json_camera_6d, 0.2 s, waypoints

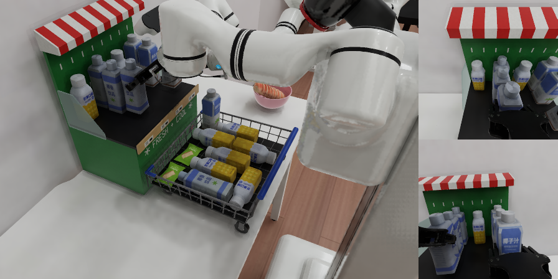R -111 -229 1033, -85 -4 52, 44 -59 67, 48. L -196 -157 917, -67 29 68, 44 -58 68, 46. Camera 783, 0 -76 -65
{"right": {"position": [-0.111, -0.229, 1.033], "rotation": [-0.282, -0.806, -0.521, 0.443, -0.591, 0.674], "gripper": 0.048}, "left": {"position": [-0.196, -0.157, 0.917], "rotation": [-0.596, -0.759, -0.261, 0.441, -0.582, 0.684], "gripper": 0.046}}

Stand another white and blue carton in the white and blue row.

{"right": {"position": [-0.124, -0.231, 1.038], "rotation": [-0.272, -0.806, -0.526, 0.439, -0.590, 0.678], "gripper": 0.007}, "left": {"position": [-0.198, -0.153, 0.920], "rotation": [-0.597, -0.760, -0.258, 0.441, -0.579, 0.686], "gripper": 0.002}}
